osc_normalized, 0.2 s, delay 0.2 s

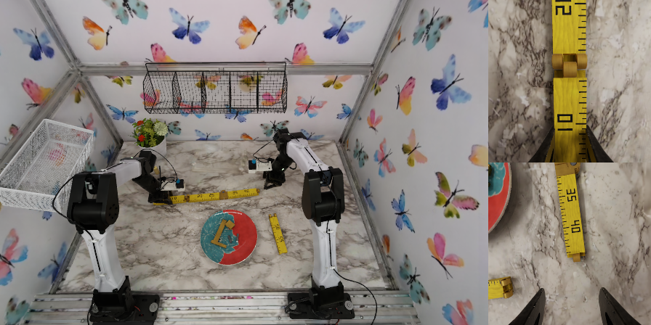R 427 -158 88, -5 40 -91, 100 0 -5, 54. L 393 241 17, 2 -36 -93, -100 -9 1, 30. Camera -121 -63 884, 63 -1 -77, -1 -100 0

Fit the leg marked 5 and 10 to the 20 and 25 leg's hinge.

[0.000, 0.000, 0.000, 0.000, 0.000, 0.000, -0.17, -0.001, -0.015, -0.017, 0.000, -0.001, 0.013, 0.40]
